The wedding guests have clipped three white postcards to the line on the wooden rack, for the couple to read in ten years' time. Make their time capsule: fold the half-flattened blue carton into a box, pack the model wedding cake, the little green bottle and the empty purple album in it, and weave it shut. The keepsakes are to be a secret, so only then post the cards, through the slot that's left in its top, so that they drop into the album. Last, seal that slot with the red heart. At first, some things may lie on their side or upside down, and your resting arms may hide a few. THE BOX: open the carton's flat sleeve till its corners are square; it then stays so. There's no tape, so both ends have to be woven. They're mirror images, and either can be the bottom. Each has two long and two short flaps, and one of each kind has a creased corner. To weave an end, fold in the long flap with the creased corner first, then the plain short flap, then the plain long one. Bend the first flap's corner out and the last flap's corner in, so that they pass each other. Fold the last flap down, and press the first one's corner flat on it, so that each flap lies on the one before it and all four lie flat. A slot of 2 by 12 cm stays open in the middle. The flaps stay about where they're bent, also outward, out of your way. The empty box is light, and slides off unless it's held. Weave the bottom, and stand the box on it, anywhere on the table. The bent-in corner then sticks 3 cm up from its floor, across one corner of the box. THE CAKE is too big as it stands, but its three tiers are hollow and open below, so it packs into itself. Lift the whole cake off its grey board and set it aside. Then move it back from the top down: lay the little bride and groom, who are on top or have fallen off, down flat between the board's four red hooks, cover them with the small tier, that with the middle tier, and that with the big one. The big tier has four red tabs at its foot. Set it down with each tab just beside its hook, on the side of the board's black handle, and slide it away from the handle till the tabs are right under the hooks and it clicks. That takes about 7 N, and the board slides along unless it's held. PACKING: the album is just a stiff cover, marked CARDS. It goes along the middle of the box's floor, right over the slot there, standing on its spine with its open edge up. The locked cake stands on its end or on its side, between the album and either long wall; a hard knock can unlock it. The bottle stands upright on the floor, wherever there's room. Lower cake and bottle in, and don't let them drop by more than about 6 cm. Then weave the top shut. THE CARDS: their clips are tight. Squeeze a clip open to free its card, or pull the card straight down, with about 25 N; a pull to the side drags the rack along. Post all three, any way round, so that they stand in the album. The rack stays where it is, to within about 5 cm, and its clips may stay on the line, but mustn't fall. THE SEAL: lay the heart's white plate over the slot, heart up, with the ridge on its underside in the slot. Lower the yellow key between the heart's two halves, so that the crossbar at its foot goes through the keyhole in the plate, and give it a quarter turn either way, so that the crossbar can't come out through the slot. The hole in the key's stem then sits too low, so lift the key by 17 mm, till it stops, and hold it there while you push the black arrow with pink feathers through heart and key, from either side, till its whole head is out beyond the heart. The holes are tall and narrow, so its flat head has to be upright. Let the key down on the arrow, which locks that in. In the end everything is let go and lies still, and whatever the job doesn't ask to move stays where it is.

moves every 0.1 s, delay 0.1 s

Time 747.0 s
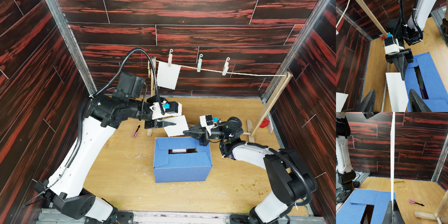C552 R516656348400492495495495600001 L508625343581554523497543410049

R498493495502497501500
R498493495502497501500
R498493495502497500500
R498494496
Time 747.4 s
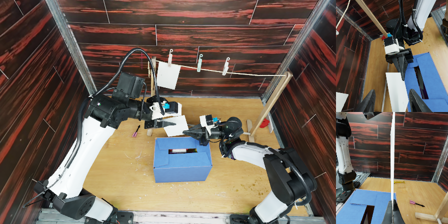C552 R516656347401491493494494600001 L508624342581554523497543410049

R499496497
R500499498
hold
hold
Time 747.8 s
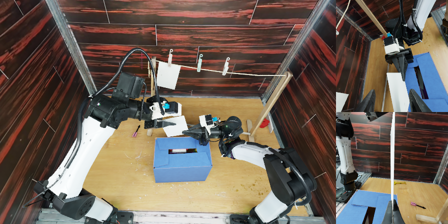C552 R515655347401492492492494600001 L508624342581554523497543410049

R500498499
R501498499
R501497499
R501497499
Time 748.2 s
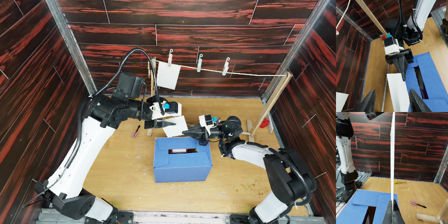C552 R515655347401492492492494600001 L508624342581554523497543410049

R501497499
hold
hold
hold
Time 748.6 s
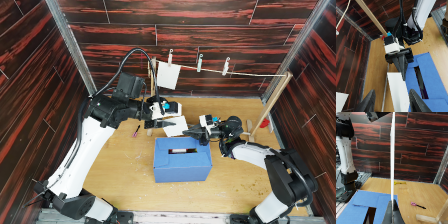C552 R515655347401492492492493599001 L508624342581554523497543410049

hold
L500502502493498499500
L500505503486496497500
L500508505480494495500
L501511506476493494500
L500513508474492494500
L501514507472492494500
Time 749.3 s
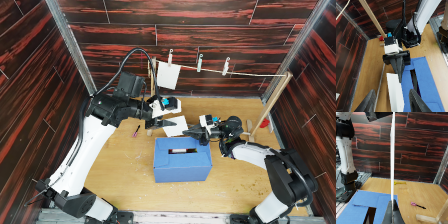C552 R515655347401492492492493599001 L508625343583553519503529404049

L506516506477494496500
L510518506481495497500
L511517506486497498500
L509512507491497499500
